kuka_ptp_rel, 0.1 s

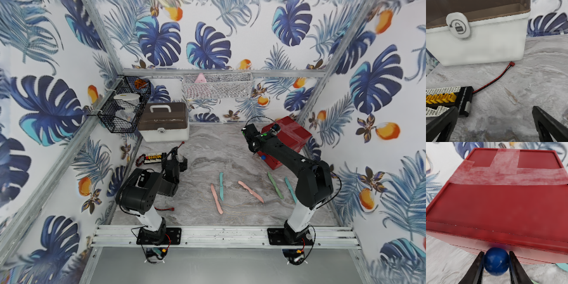R joints 27 103 86 -51 56 66, 415 -253 197, 56 -65 -52, -77 -64 -2, 28. L joints -12 96 21 55 -20 1, 391 279 78, 94 16 -31, 11 -98 -15, 93. Camera -127 56 862, 63 0 -77, 0 -100 0

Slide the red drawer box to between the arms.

R: PTP_REL {A1 -1.31, A2 -4.62, A3 -5.35, A4 5.25, A5 -3.29, A6 -6.12}
R: GRIP(0.0)
